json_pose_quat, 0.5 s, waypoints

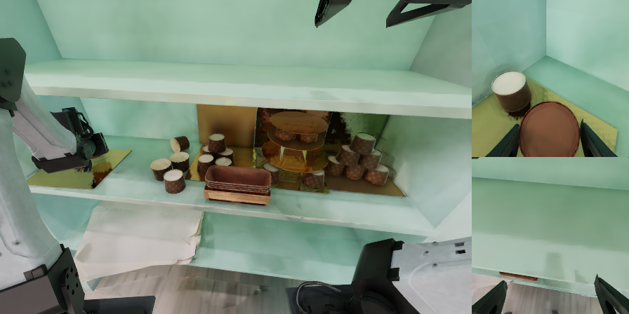R 194 -176 418, 83 -2 -55, -2 -100 2, 92. L 480 442 72, 84 41 -35, 44 -90 3, 58. Camera -94 -4 402, 82 -6 -56, -6 -100 2
{"right": {"position": [0.194, -0.176, 0.418], "rotation": [0.011, 0.881, -0.004, 0.473], "gripper": 0.092}, "left": {"position": [0.480, 0.442, 0.072], "rotation": [0.117, -0.799, -0.196, -0.556], "gripper": 0.058}}

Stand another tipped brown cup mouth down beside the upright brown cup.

{"right": {"rotation": [0.010, 0.881, -0.005, 0.473]}, "left": {"position": [0.477, 0.449, 0.069], "rotation": [0.131, -0.798, -0.192, -0.556], "gripper": 0.057}}
